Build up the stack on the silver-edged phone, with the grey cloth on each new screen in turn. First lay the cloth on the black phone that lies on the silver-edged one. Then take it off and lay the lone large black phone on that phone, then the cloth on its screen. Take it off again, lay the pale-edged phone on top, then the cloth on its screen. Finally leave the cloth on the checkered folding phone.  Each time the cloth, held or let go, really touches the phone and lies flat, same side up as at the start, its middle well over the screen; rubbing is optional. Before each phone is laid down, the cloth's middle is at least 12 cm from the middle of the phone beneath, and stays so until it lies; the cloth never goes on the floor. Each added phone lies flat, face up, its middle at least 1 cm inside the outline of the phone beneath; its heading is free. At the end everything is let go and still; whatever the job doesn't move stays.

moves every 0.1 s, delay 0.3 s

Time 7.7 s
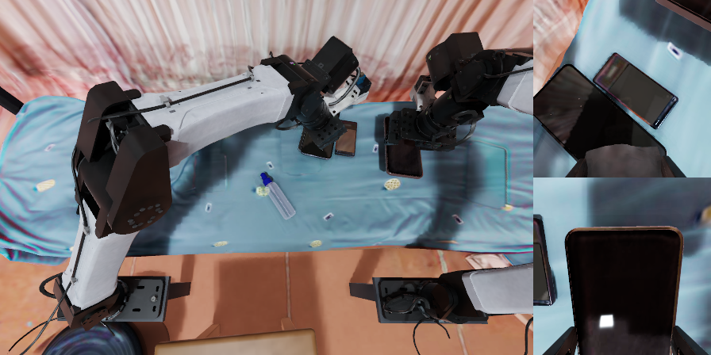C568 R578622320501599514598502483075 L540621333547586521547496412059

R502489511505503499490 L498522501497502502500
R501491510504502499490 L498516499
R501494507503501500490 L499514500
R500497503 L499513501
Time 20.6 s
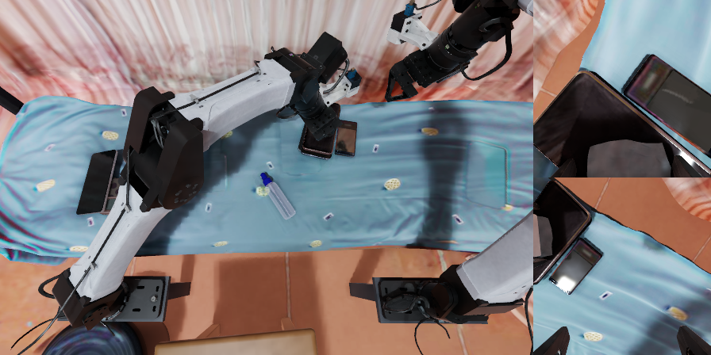C568 R574603342489598513587503550088 L539630344545588517546494411077

L487476494499498499517
L471478487499495499517
R489503500500500500474 L446479479498491497509
R478506500500500500474 L436462482503487492500
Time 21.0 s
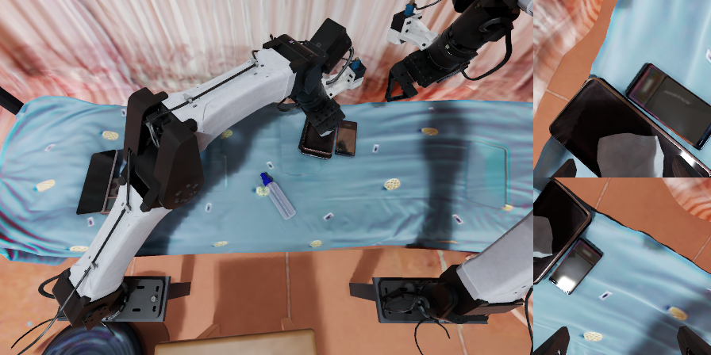C568 R574603342489598513587503550088 L540624345545587519546495411081

R456512500500500500487 L435454489508482487500
R439518499 L438456492510480484500
R430525498 L439467490508479485500
R429533498498503500500 L437476487506478486500
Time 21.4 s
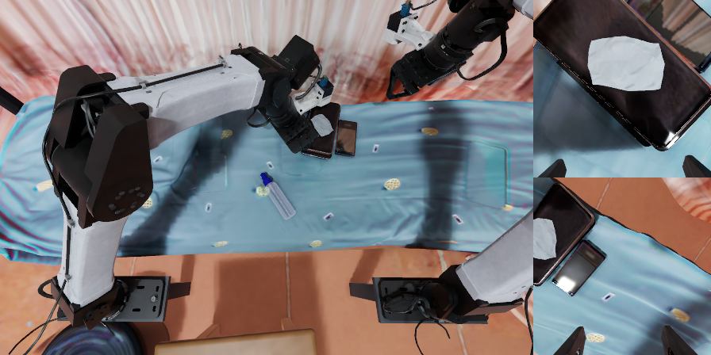C568 R571603342489598514586503550063 L518626334537592513554490416094

R440540500496505499500 L435479486505476487500
R449544501496506499500 L433479484505476487500
R467540503497506499500 L433479483505475487500
R480533505499506499500 L433480483505475487500
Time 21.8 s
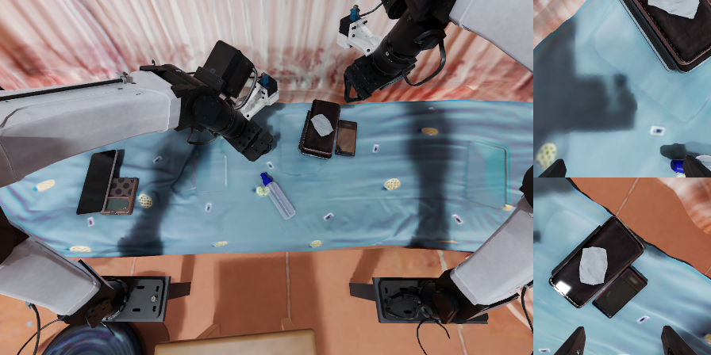C568 R548605341487598516584502554063 L493620327540588524570488430094

R492524505500505499500 L432483480504476488500
R498522502499504498500 L432486478503477488500
R499521499497502498500 L432489475501478488500
R499520498497501498500 L432492471500480489500
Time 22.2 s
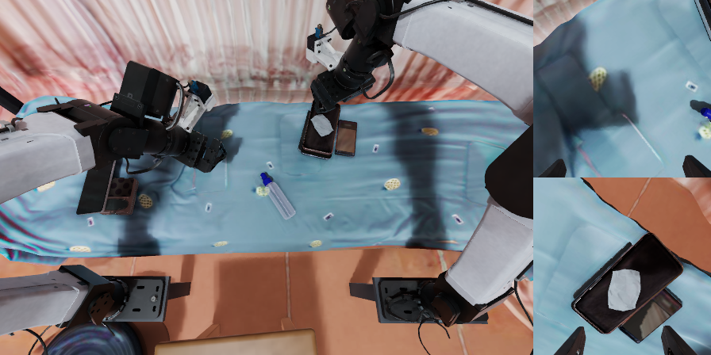C568 R536613341487598515585503552063 L466617320537585537586484451094

R499519498496501498500 L432495468498482490500
R499519497496501498500 L434497466498485491500
R500518497496501498500 L436499465498489491500
R500511497 L439500464499492491500
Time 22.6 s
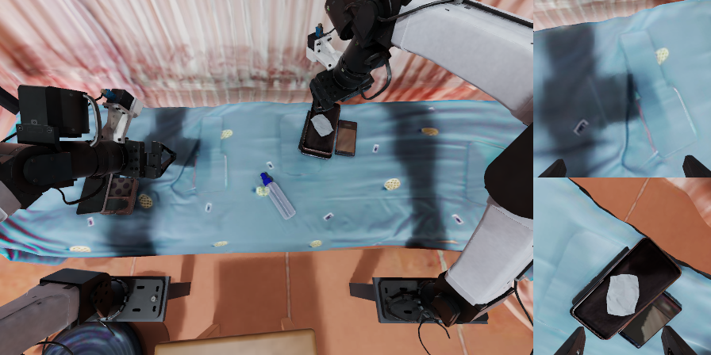C568 R536614342488598516586503550063 L439613313531581550595476479094

R500504499 L447502467500496492500
L454500473502500493500
L471499485505505496500
L483500493507506498500
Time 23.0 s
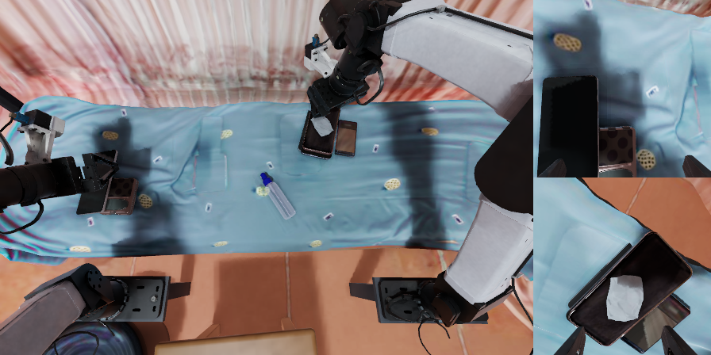C568 R536618341489599513587503549063 L410614303522581554595469506094

L497497500507508499500
L503494504507506499500
L504493505506505499500
L504492506506503500500
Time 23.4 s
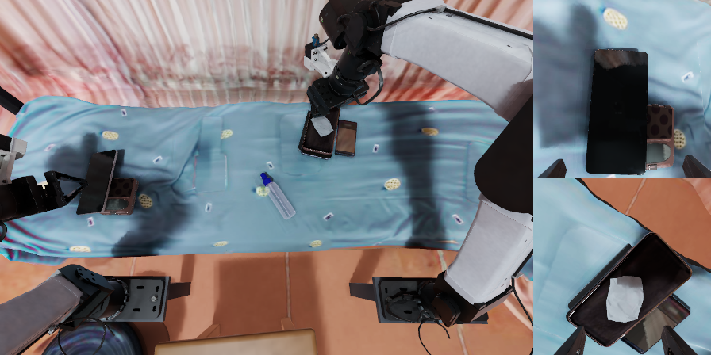C568 R536618341489599513587503549063 L397617296524581553593465511094

L503492505505502499500
L503492505505502499500
L502493505504501499500
L501494504503501500500
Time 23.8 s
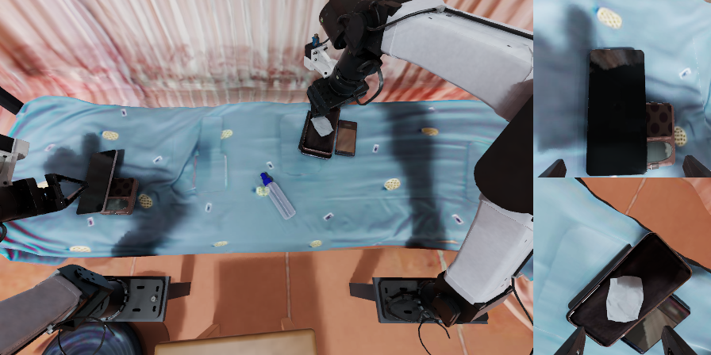C568 R536618341489599513587503549063 L398617295526580554593465507094

L500496502
L500497501
hold
hold
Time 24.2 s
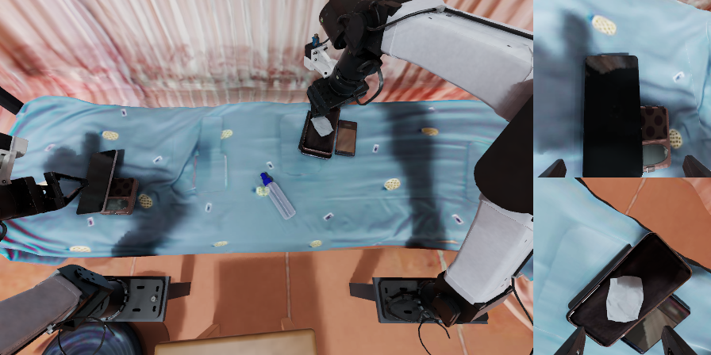C568 R536618341489599513587503549063 L398616296528578556593464505094

hold
hold
hold
R502511499 L498505511
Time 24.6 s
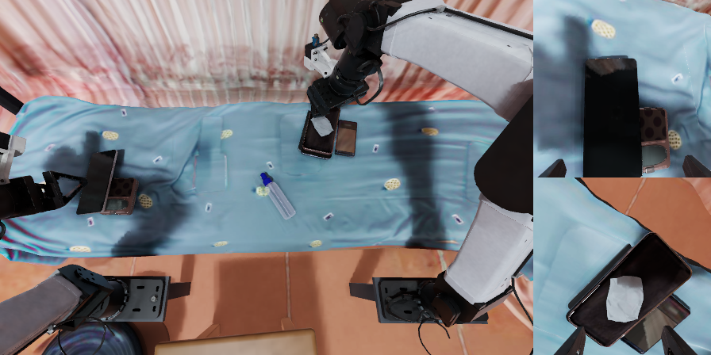C568 R536618341489599513587503549063 L398615297527578556593464504094

R503521499500502500500 L497509523
R503529499 L496519529
R502528503502503501500 L494526529
R500522508504503501500 L493530519500496502500
R499519509504503501500 L495533510499495502500
R499515509503502501500 L498532502498496501500
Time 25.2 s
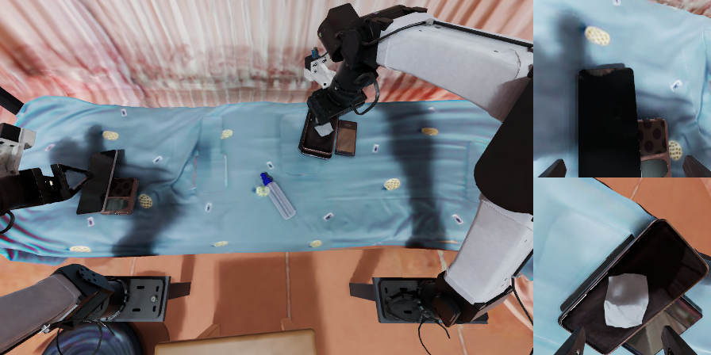C568 R537624339491599510587503549063 L400617301530577556593463501094

R499514507 L498528501498496501500
R500510504 L498524500498497502500
R500507503 L499523499498498502500
R501505502 L500521498498498501500
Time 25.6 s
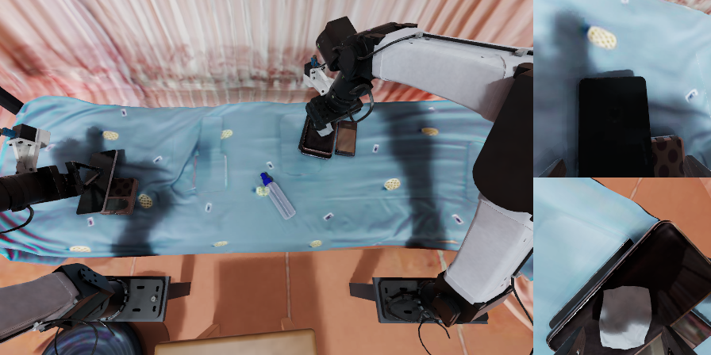C568 R536630340490599513588502548063 L399624306529577557593463502094

R501505502 L500520498497498501500
R501505502 L501516497497498501500
R501505501 L501514497497498501500
R501505501 L501513495497498500500
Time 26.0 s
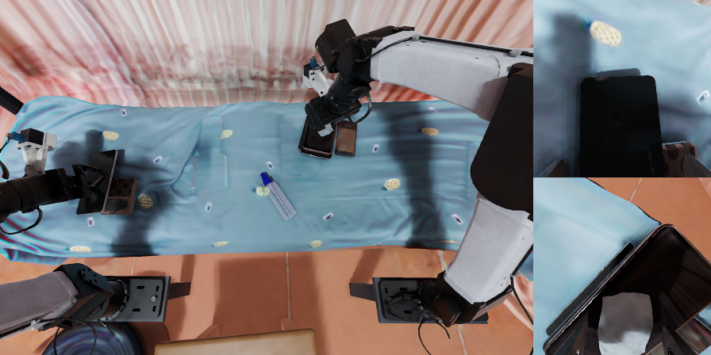C568 R536631340490599514588502547063 L399628307528576558593464502094

R502504500 L501512495496498500500
R501502501 L501512494496498500500
L501512494496498500500
L501511495496498500500
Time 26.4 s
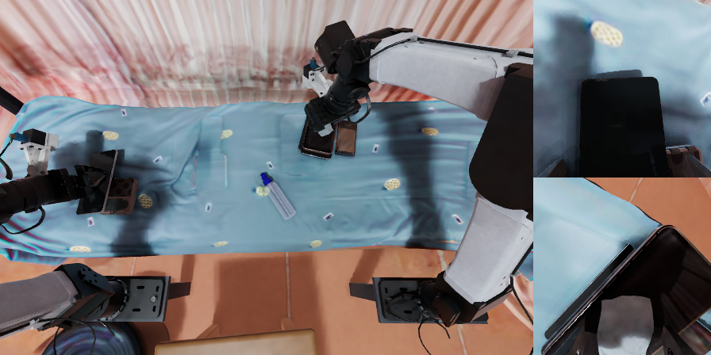C568 R536632340490599514588502547063 L399629307527576559593465502094

L501507497
R501498501 L501505498
L501505496
L502504496
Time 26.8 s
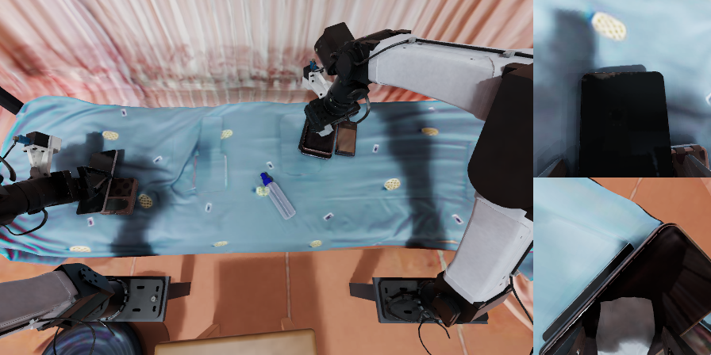C568 R536633340490599513588502547063 L399631307526577558594465504094

L502504496
L502504496
L502504496
L502504496
R500499500500500500472 L502504495498500498469
R500499500500500500472 L502504496498500498469
R500499500500500500485 L502502497499500499483
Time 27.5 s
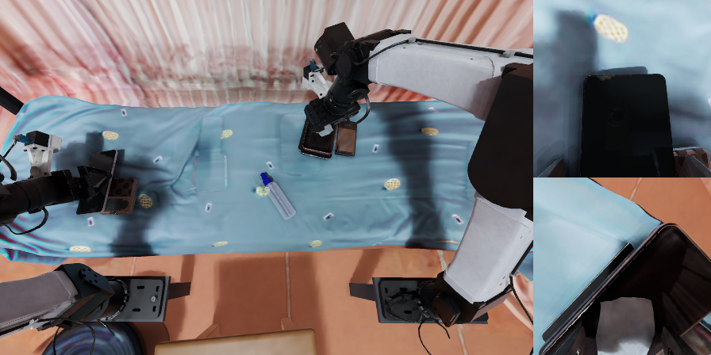C568 R536633340490599513588502547063 L398631307526577558594466504094

R500499500 L502502497499500499490
L501502497499500499490
L501502497499500499490
R500499501500500500507 L502502498
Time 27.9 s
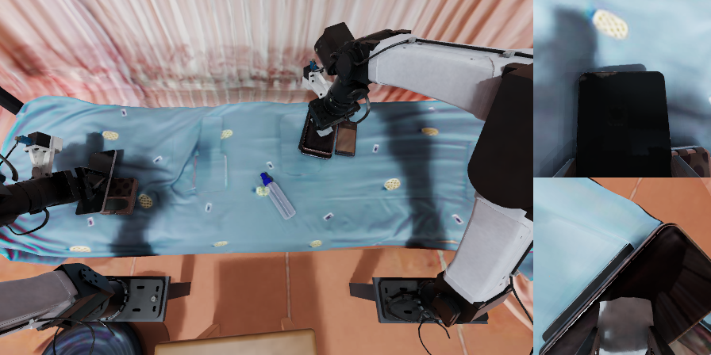C568 R536633340490599513588502547039 L399631307526578557594465505074

L502502498
R499495500 L502497498
R499491500 L501493498
R500484500 L499484499
R500479500 L498475499
R510473495 L509465504500501501490
R519469489500499500500 L519457511502502503490
R540470478501497500500 L540456523506503505490
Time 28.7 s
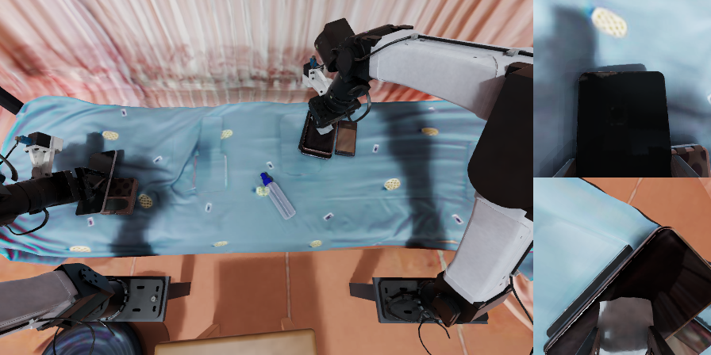C568 R536630341490599513588502547039 L399631306527578556593464505074

R557471470501496501500 L556460531507503506490
R569480464501494501500 L566469534507501505490
R568487465501492501500 L567479534507498505490
R558493467501490502500 L564483537508495505490
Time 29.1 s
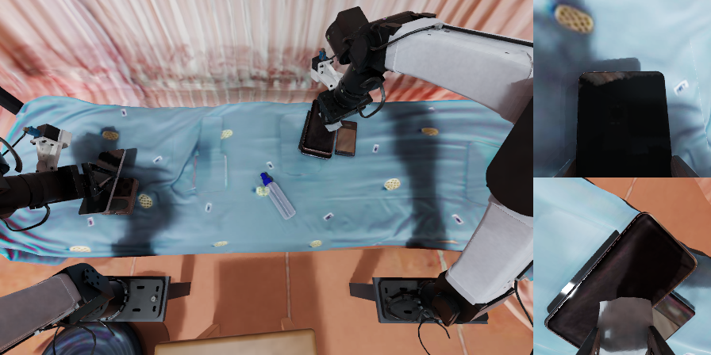C568 R543624338491599513589502546039 L410624306529581550594465501074

R549495471502489502500 L563480542510493505490
R533496479503490503500 L564477548512493505490
R521496485503491503500 L567471554515493504490
R507496492503492503500 L572464560518494502490
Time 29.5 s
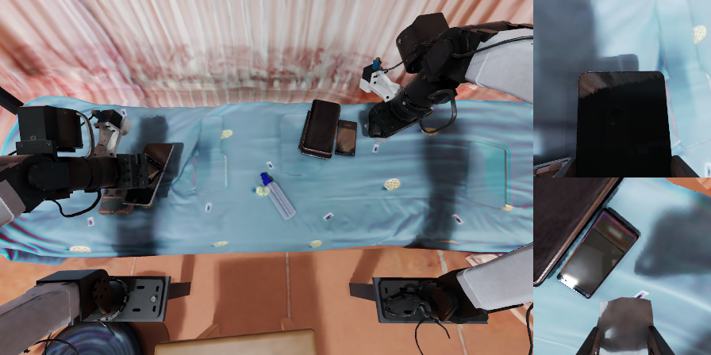C568 R567620326492599511589502546039 L437624310530585543595472490074

R499497496503493503500 L576463560519495500490
R495497497503494503500 L579464557517497500490
R495497497502496503500 L581466553516498499490
R495496497502496503500 L583467550514499499490
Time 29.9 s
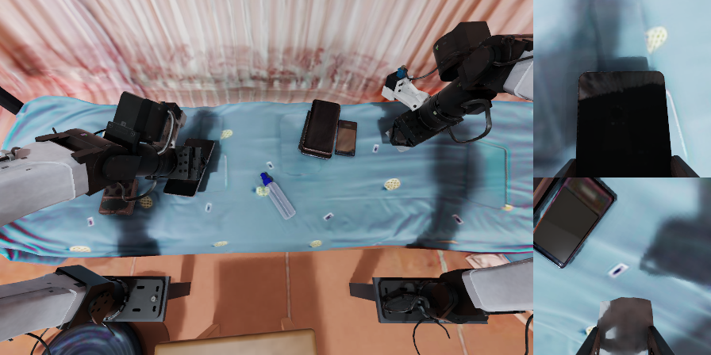C568 R577620322492599511587502549039 L460626316523589540597481486074

R495496497502497503500 L582469546513499499490
R496497497502498502500 L582471542511500500490
R497498498 L581472539510500500490
L581474537509500500490
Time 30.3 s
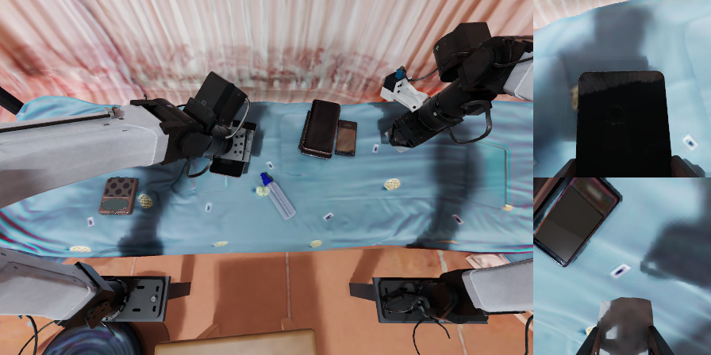C568 R576620322490599512586502552039 L486624328520587544597488480074

L580475535508501501490
L572480531507500500490
L563484527506500500490
L545491520505499501490
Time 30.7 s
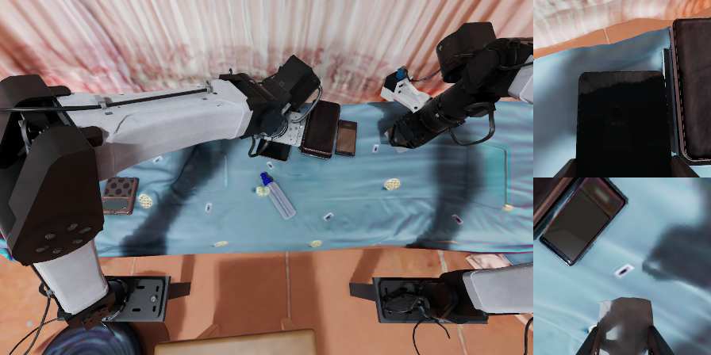C568 R575619321489598513585503553039 L514623337519587546596492474074

L534496517505498500490
L518499512505498500490
L510499510505498499490
L506497508506498497490
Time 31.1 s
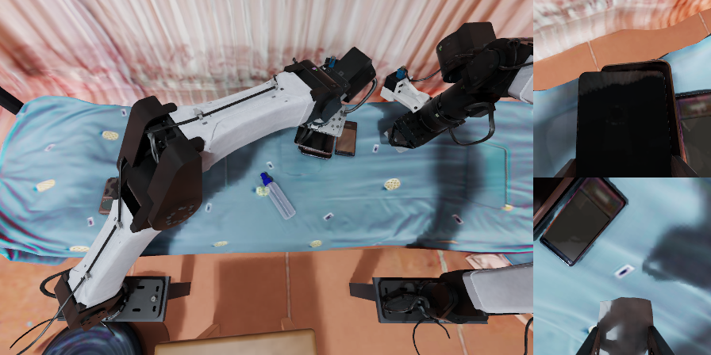C568 R575619321489598513585503553039 L534626344519586547596495471074

L505500508505498497490
L505502508505498497490
L503501505503499498490
L502501504503499499490
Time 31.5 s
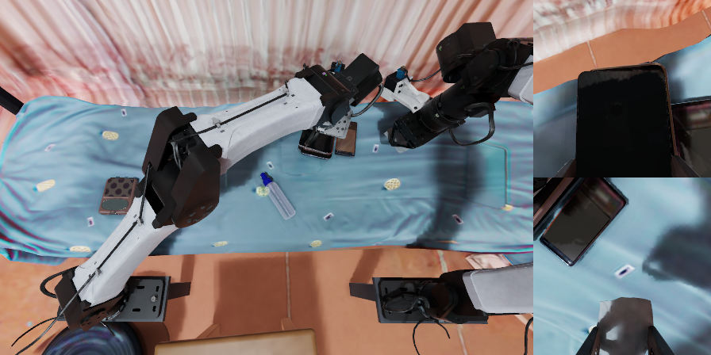C568 R575619321489598513585503553039 L537629345518586548596496471074

L501501503
L501501503
L501501503
L501501503
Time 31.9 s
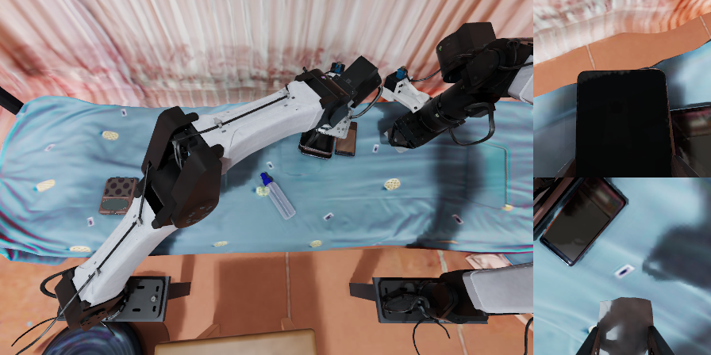C568 R575619321489598513585503553039 L538629346519585549596495472074

L500501503
L500501503
L500501502
L500501502
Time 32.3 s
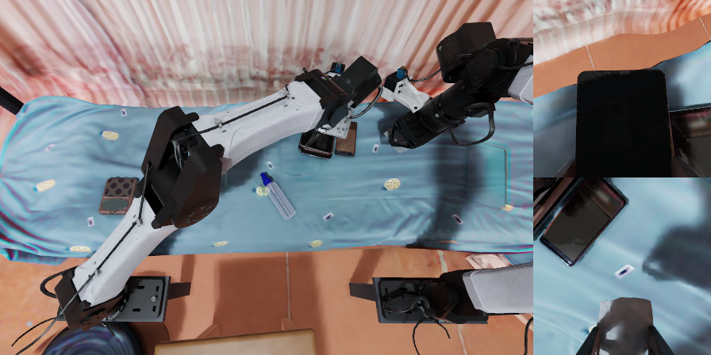C568 R575619321489598513585503553039 L538629346519585550596495472074

L500501502
L500499502
L500497502
L500497502501499500516
